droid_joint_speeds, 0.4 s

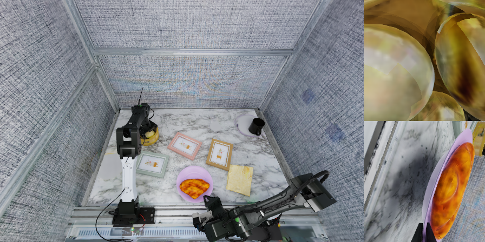R joints 107 75 33 -31 51 -24, 59 -48 88, 69 41 -60, 50 34 80, 5. L joints -1 141 124 -72 3 -48, 482 289 34, 2 -6 -100, 74 -67 6, 78. Camera -125 71 886, 65 -1 -76, -1 -100 0

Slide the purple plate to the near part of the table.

[-0.01, 0.37, -0.26, 0.62, 0.00, -0.01, 1.00, 0.01, 0.00, -0.01, 0.01, 0.02, 0.01, 0.18]
